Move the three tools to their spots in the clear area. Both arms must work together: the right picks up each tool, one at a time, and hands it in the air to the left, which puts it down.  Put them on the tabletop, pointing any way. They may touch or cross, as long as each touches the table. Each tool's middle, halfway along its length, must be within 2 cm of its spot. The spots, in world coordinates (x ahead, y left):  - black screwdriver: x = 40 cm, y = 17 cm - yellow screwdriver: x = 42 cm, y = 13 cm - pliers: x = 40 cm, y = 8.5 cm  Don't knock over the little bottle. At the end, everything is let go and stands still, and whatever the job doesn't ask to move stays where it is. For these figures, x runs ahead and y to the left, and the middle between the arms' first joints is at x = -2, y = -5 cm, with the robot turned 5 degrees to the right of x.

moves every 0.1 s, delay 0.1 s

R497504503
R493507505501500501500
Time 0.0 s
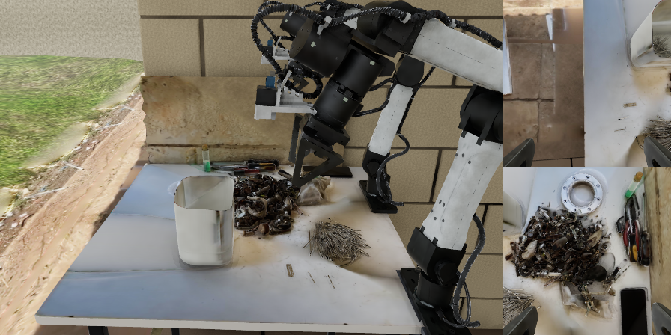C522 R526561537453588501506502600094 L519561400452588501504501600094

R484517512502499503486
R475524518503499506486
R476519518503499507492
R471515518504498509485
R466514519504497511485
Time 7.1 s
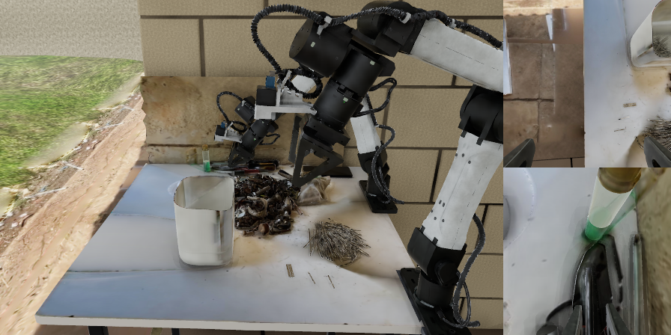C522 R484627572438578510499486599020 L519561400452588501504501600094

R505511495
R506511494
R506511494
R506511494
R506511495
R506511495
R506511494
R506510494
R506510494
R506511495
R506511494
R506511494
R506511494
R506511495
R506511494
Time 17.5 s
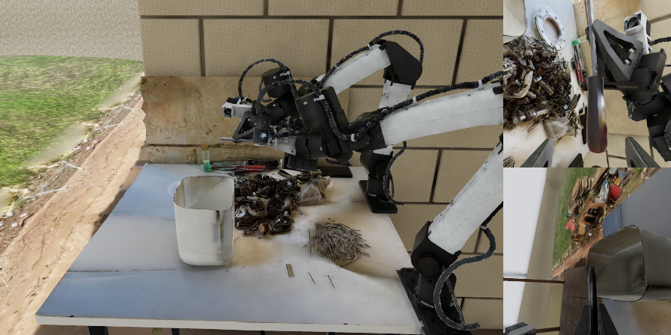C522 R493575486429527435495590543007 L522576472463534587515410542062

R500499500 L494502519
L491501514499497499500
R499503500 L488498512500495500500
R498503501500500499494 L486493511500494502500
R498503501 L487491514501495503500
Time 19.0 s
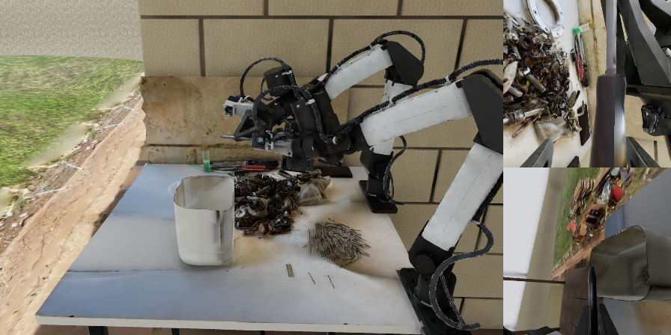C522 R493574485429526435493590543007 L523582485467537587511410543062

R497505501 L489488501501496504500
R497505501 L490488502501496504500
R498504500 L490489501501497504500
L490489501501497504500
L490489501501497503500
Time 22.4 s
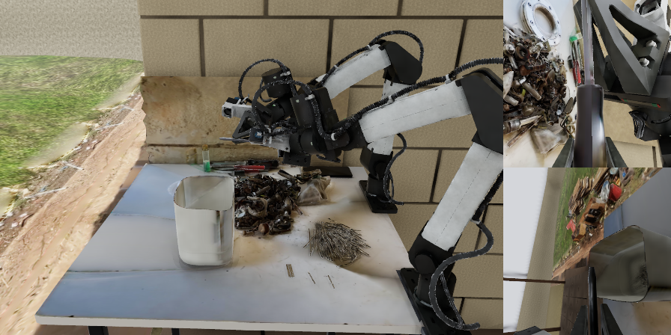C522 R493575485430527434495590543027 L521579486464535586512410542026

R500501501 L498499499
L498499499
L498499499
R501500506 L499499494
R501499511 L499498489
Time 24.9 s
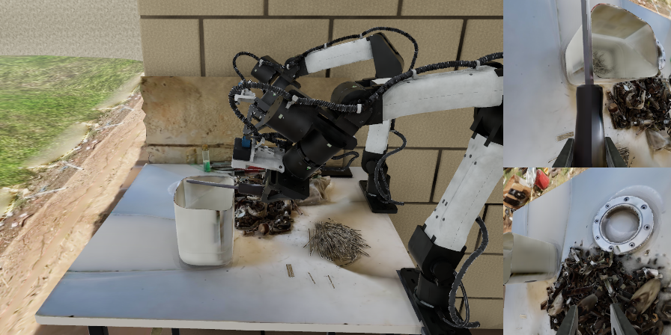C522 R499590538438571466506547588027 L509585424449576540507458590026

R514530535518498489500 L497527473482500495490
R514532535518498489500 L495532476483499494490
R514533535518498488500 L492537479484499494490
R513534536518498488500 L489542482484499494490
R512536537518499487500 L489547488484499493490
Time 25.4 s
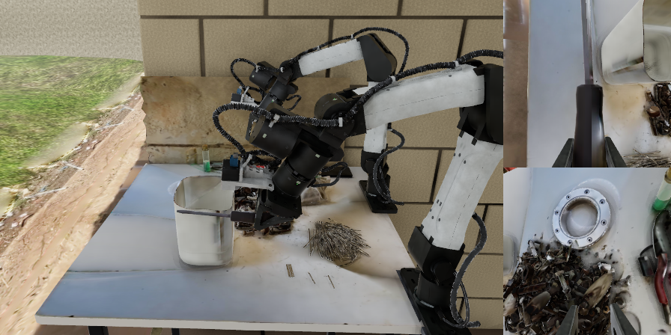C522 R500598549444580479508530595027 L505595417453585524504475597026

R511538536517499487500 L490549494485499493490
R509536535517499488500 L490546498487499494490
R507528528514499491500 L494534497490499495490
R505524525513499493500 L495528496492498496490
R503522522511499493500 L497525497493497496490
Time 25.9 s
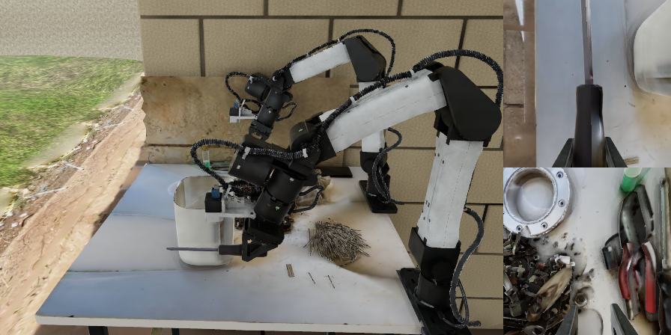C522 R502610559455589492509513599027 L499611415459591510502490599026

R504524521510499493500 L499525500494498496490
R504523519509499493500 L501525500495498495490
R504519517508500494500 L503522499496498495490
R505516515507500495500 L504520498496497495490
R505513512506500496500 L506516499497497496490
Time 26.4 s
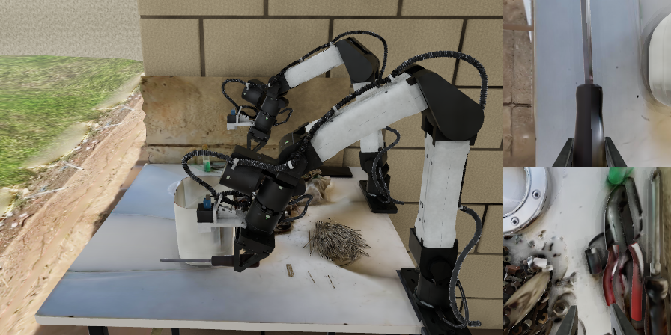C522 R501616563459591498508506599027 L496617415461592505502496600026

R505513511506500496500 L506515500497498496490
R505514511505500495500 L506516500497498496490
R506517511505500494500 L507519499497498495490
R506518510505500494500 L508519499497498494490
R506513509504500495500 L509516499498498495490
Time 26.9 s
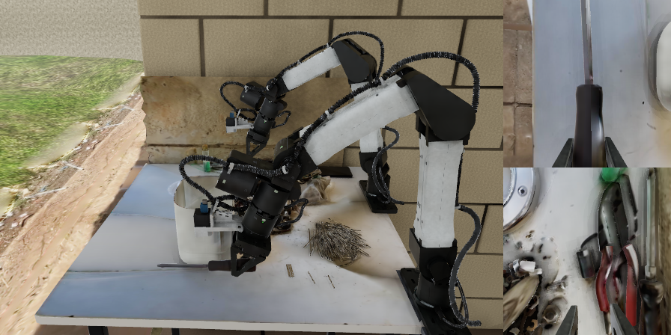C522 R501618565461592500508503600027 L495620416461592502501498600026

R505509508504500496500 L509513499498498495490
R506508506503500496500 L509510499499498496490
R506508506503500496500 L510510499499498495490
R506508506503500496500 L510510499499498495490
R506508506503500496500 L510510499499498495490
R506508506503500496500 L510510499499499496490
R506508506503500496500 L510509499499499496490
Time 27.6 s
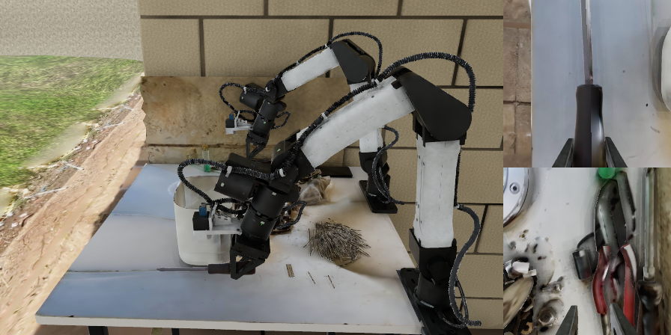C522 R501619566462592502509502600027 L494620415462592501500499600026

R505507505502500497500 L510509499499499496490
R504504503 L511509499499499495490
R503503502 L511510499499499495490
R503502501 L511510499499499495490
R503502501 L511510499499499495490
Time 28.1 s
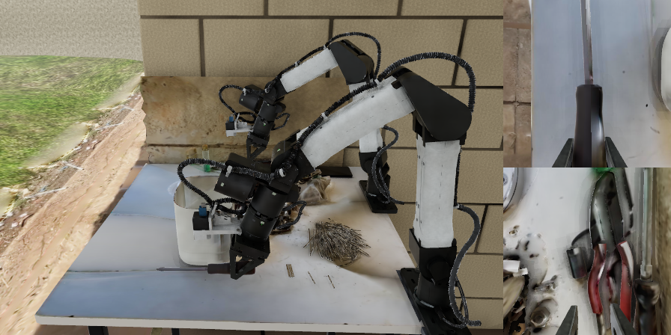C522 R502620567464593503508500600027 L494621415462592501500499600026

R503502501 L511510499499499495490
R503502501 L511509499499499495490
R503502501 L510509499499499495490
R503502500 L510508499499499496490
R502502499 L509508499499499496490
R502502499 L509507500499499496490
R502502499 L508506500499499497490
R502502499 L508506500500499497490
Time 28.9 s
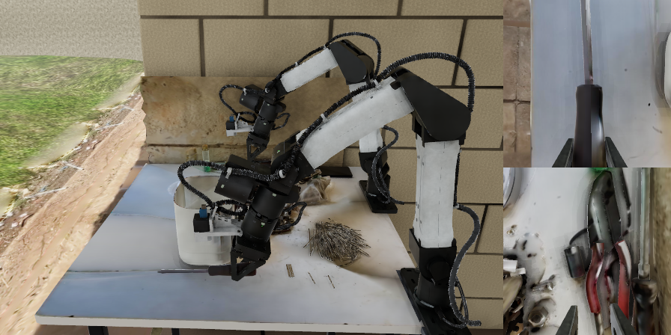C522 R502620567464593504508499600027 L495621415462593501500499600026

R502502499 L508506499500499497490
R502502499 L508505499500499497490
R502502499 L507505499500499497490
R502502499 L507505499500499497490
R501504499500500499505 L507507499500500497490
R501507499500499499505 L506509499500500497490
R501513499500499500505 L505515500500501497490
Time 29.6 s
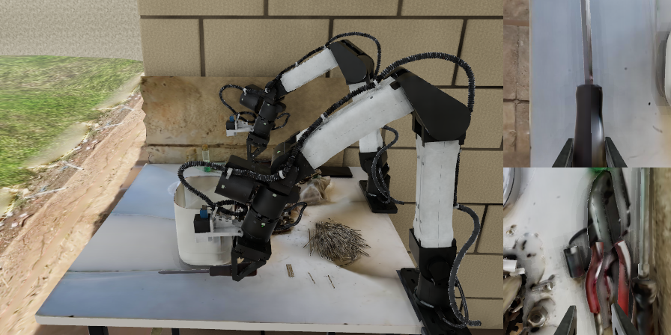C522 R502620567464593504508499600032 L495622416463593501500499600026

R500521499 L504520500500502497490
R501525498 L503522500
R499524499499499499500 L502519500
R498519499 L501515500
R498513499 L500510500
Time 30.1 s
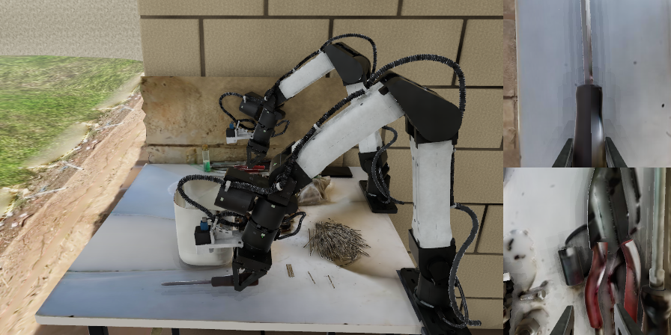C522 R502627568464593504508499600034 L496628415465594500500500600026

R499511498 L501509500
R500511498 L502510500
R500513498 L503511500
R501514497 L504512500
R501513497 L503510500
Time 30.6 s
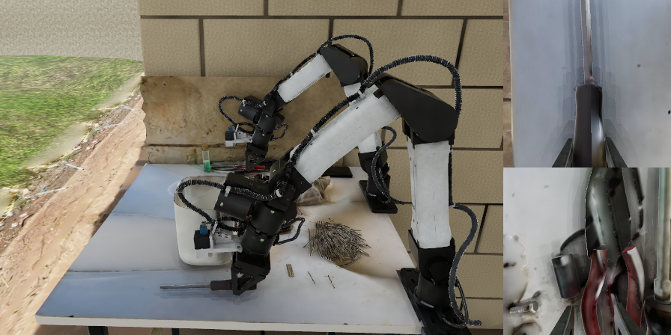C522 R501630568463593504508499600034 L495630416464593500500499600026

R501512497 L503509500
R501509496 L503507500
R502507496 L504506500
R502506496 L504505500
R502505496 L505505500
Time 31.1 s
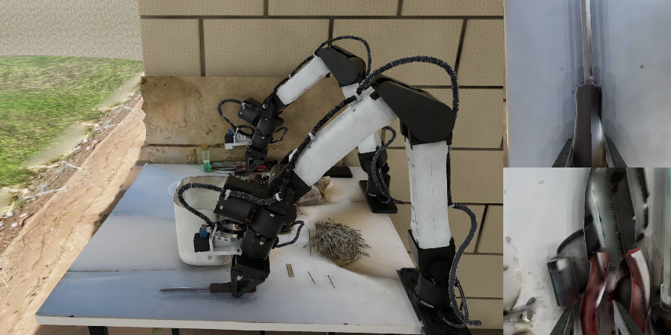C522 R500632568463593504508499600034 L495632416464593500500499600026

R503506496 L504504500
R503506496 L503504501
R503506496 L503503501
R503506496 L503503501
R503506496 L503503500
R503505496 L503503500
R502504496 L503503500
